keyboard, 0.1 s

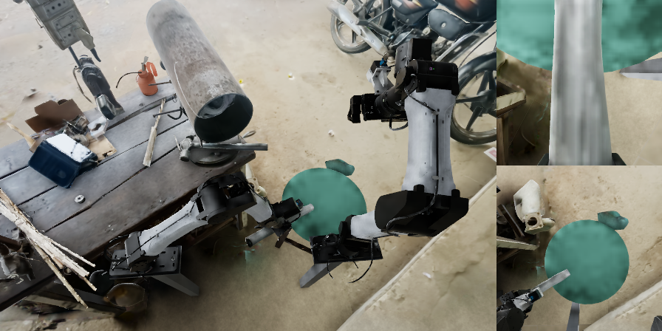R 314 547 490, -5 89 44, 100 3 6, 95. L 116 1034 359, 31 93 20, 54 0 -84, 37. Camera 848, -2 85 52, 100 2 0

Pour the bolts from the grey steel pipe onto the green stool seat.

L> d1 r1 w1 x37
